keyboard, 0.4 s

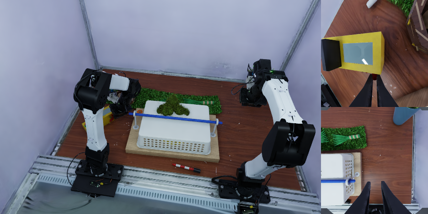R 384 657 684, 6 90 43, 99 0 -14, 26. L -216 837 765, -41 91 9, 73 27 63, 11. Camera 882, 1 71 71, 100 -1 0

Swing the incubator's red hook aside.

L> d3 f3 w3 k5 j5 x4
